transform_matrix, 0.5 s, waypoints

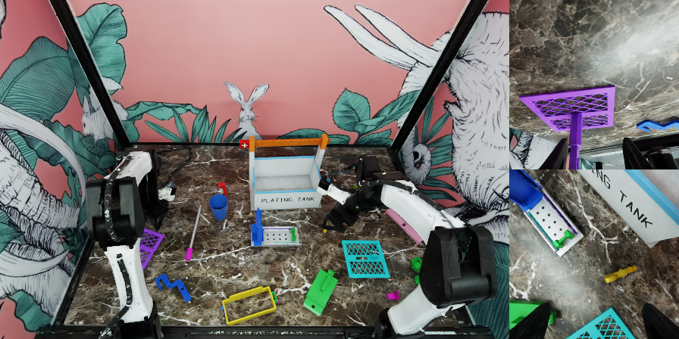R 321 -203 123, 16 40 -90, 77 -63 -14, 88. L 322 366 73, -35 10 -93, -43 -90 6, 49. Camera -136 48 887, 64 -1 -76, 0 -100 1
right matrix: 0.621 0.767 0.160 0.321 0.671 -0.626 0.398 -0.203 0.405 -0.140 -0.903 0.123; gripper: 0.088
left matrix: 0.835 -0.426 -0.349 0.322 -0.417 -0.903 0.105 0.366 -0.360 0.058 -0.931 0.073; gripper: 0.049

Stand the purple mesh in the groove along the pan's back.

left matrix: 0.819 -0.356 -0.450 0.312 -0.318 -0.934 0.160 0.397 -0.477 0.013 -0.879 0.079; gripper: 0.050
